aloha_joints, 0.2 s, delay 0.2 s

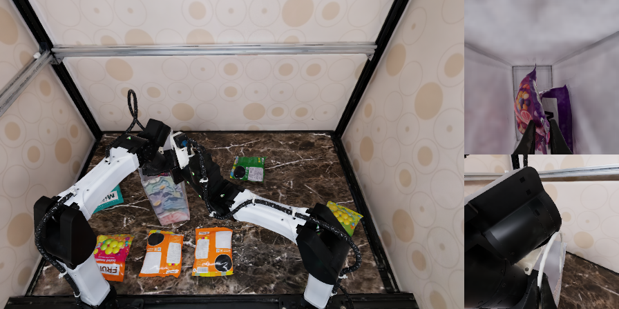R joints 53 100 76 20 15 3, 367 108 308, 79 61 -8, 61 -79 -3, 4. L joints -20 104 95 -57 -8 -33, 407 167 178, 43 -3 -90, 20 -97 12, 13. Camera -129 -57 884, 64 -1 -77, -1 -100 0
[-0.355, 1.810, 1.652, -1.000, -0.131, -0.573, 0.14, 0.925, 1.753, 1.320, 0.351, 0.266, 0.045, 0.04]

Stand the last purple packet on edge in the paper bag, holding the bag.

[-0.353, 1.809, 1.654, -1.011, -0.122, -0.569, 0.07, 0.927, 1.755, 1.321, 0.351, 0.260, 0.049, 0.00]
